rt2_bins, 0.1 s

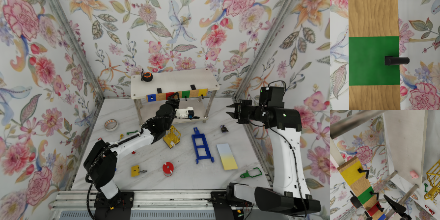R 313 -266 363, 67 39 -63, -71 8 -70, 23. L 423 -27 324, 93 -36 -3, -3 1 -100, 71. Camera -110 31 878, 64 1 -77, 0 -100 -1

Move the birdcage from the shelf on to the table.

0 128 128 128 128 128 128 190 118 130 125 122 135 125 58
